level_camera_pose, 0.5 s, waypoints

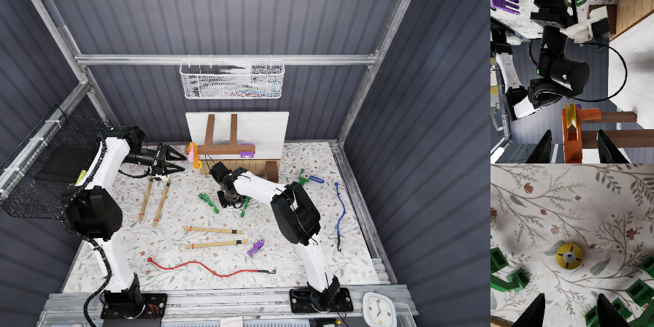R -60 839 492, -9 96 26, 93 -1 36, 48. L -216 603 501, 95 31 2, -1 -3 100, 40. Camera 891, 0 77 64, 100 0 0
R485710373491596526593499536048 L446651375595531502499497600040

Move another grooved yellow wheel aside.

R483711378488594532594500535048 L446651375595531502499497600041
